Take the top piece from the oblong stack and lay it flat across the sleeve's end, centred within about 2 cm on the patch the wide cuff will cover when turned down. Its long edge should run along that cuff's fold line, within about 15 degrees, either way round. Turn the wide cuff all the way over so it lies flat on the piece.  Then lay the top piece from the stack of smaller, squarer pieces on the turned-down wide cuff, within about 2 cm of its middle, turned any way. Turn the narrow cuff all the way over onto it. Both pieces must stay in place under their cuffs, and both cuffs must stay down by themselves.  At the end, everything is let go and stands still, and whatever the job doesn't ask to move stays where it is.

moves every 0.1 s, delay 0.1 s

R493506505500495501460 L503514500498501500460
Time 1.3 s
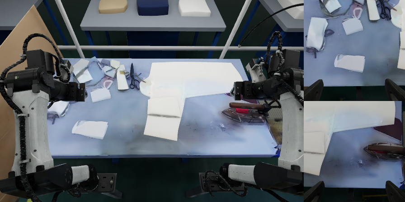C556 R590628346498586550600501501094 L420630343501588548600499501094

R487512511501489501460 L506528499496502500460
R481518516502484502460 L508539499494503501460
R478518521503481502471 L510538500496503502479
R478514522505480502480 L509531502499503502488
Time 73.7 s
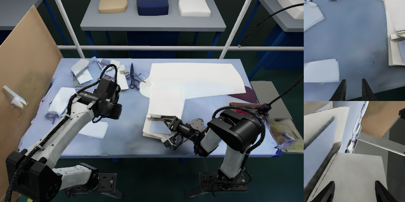C556 R513685344420517558471405487062 L455665343508592538597501477024

R498450505496518520500
R500452510495520519500
R501456511493521518500
R501460511492522517500
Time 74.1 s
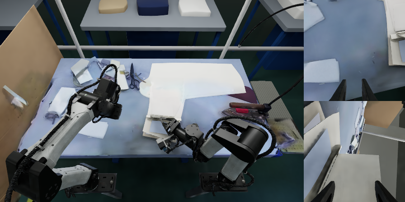C556 R512684341432522570474404505062 L455665343508592538597501477024

R500460513491522518500
R498459514491522518500
R496457515491522519500
R495458513489519519500
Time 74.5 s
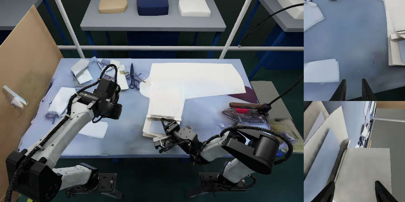C556 R513686340446532578475406522062 L455665343508592538597501477024

R494462511486516520500
R494466510483514520500
R491468508482512520500
R489469505486509519500
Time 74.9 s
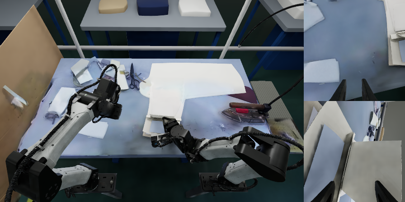C556 R515688341461548579483412545062 L455665343508592538597501477024

R487468503491506519500
R486466502495505518500
R482462504497504519500
R479458507499503520500
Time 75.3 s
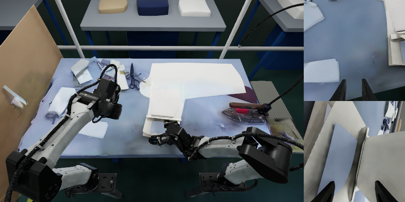C556 R517693339467559574486419558062 L455665343508592538597501477024

R479459506499503520500
R479460506500501520500
R478459507501500519500
R478458507502499519500
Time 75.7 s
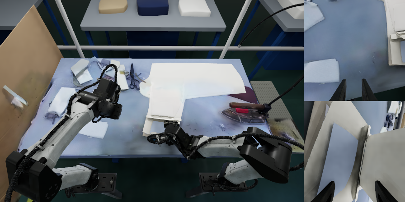C556 R517693338469561573490421561062 L455665343508592538597501477024

R478458507503499518500
R478458507503498518500
R478458507504498518500
R478460507504498517500
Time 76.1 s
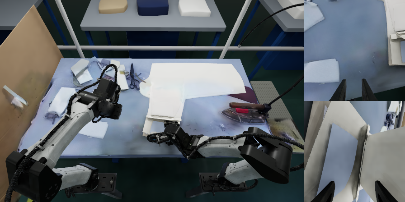C556 R516691338468560573493422562062 L455665343508592538597501477024

R482466507504498514500
R488476506503499510500
R494487504502499506500
R497493503502500503500
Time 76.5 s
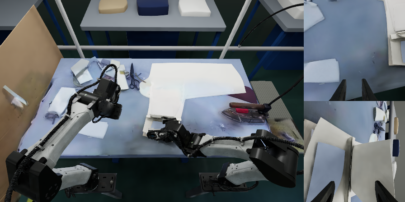C556 R512684339460556573500420561062 L455665343508592538597501477024

R499495503502500502500
R500496503
R501497503
R501499502
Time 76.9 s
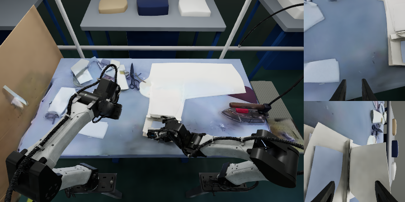C556 R511683340459554574502420560062 L455665343508592538597501477024

hold
hold
hold
hold
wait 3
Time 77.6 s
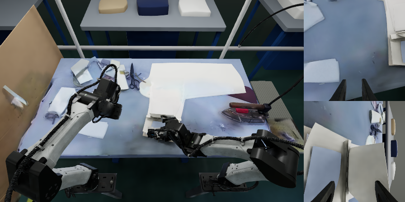C556 R511683340459553574502419559062 L455665343508592538597501477024

hold
hold
R500505495500501499460
R499509490500501499460
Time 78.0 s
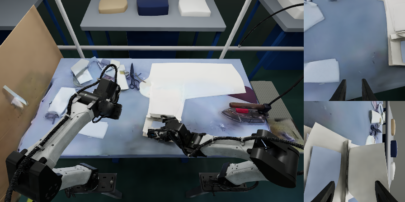C556 R511683340459553574502419559044 L455665343508592538597501477024

R499513486500501499465
R499518484499501500486
R502518489499502499494
R503518491499503499500
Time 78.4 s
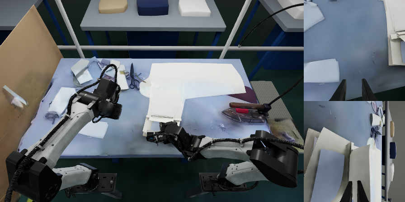C556 R510684336457552574501418558008 L455665343508592538597501477024

R503518492499503499500
R503520490498503499500
R504518492498503499500
R504518493498503499500
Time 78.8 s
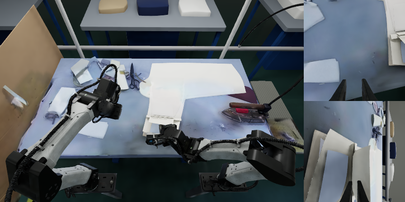C556 R509686334457552574501418558008 L455665343508592538597501477024

R504518493498503499500
R504520492498503498500
R504519491498503498500
R504516493498503499500
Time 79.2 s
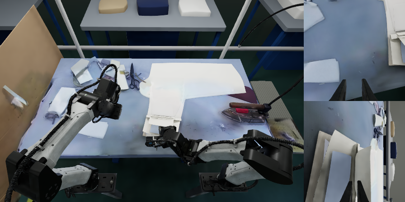C556 R509688333457552574501418558008 L455665343508592538597501477024

R505514495498503499500
R506513497498503499500
R506514497498502498500
R506514497498502498500
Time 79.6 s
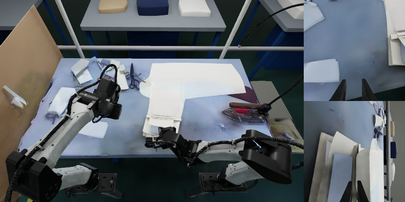C556 R509687333457551575503418557008 L455665343508592538597501477024

R506514497498502497500
R505512497498502498500
R503507498
R502503498
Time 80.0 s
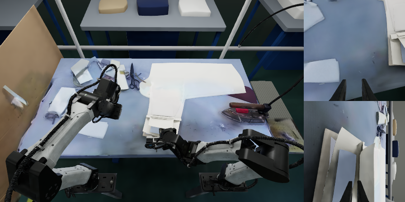C556 R510691332459553574502419559008 L455665343508592538597501477024

hold
hold
hold
hold
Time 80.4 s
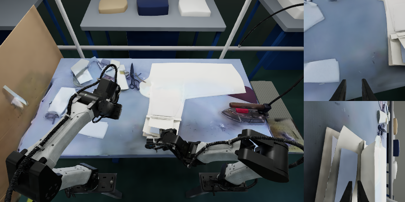C556 R510691332460553575503419559008 L455665343508592538597501477024

R499500492
R498499483
R498499476
R500498476
R504496476
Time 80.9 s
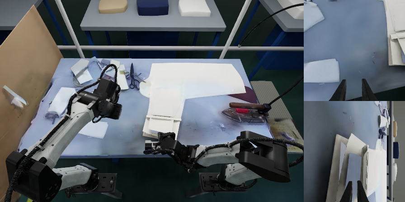C556 R507691325457552573501419559008 L455665343508592538597501477024

R507493476498503498500
R514478479492501498500
R519464485485499499500
R521448488480497500500
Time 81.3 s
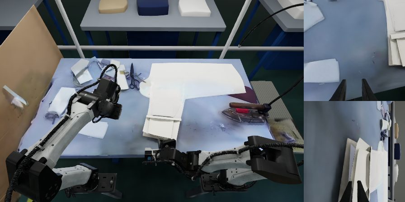C556 R508688318456554571501421561008 L455665343508592538597501477024

R521446487475494499500
R520473486479494494500
R518499485483494490500
R514517485488495489500
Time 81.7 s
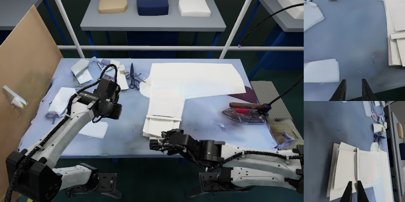C556 R512669317450562561505432573008 L455665343508592538597501477024

R510512490492496492500
R506504494495498496500
R504501496496498497500
R502498498497499499500
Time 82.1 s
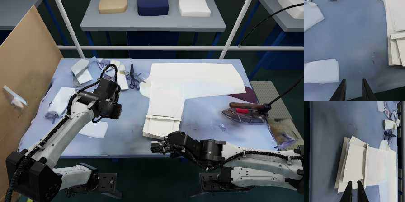C556 R514673314454569556499436577008 L455665343508592538597501477024

R500496499
R499495500
R499496500
R499496501
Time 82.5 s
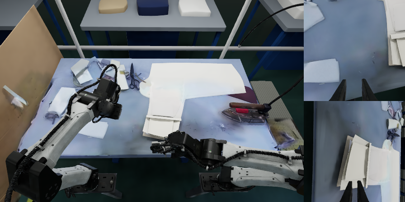C556 R514673314454570554498438578008 L455665343508592538597501477024

R499496501
R500497501
R500497501
hold
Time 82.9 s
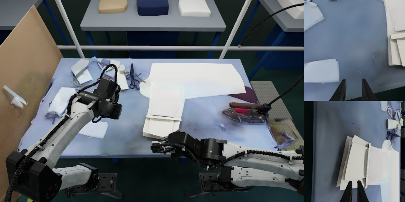C556 R514672314453570555498438578008 L455665343508592538597501477024

hold
R513496505498502500540
R527492509496504501540
R525493507497503500540
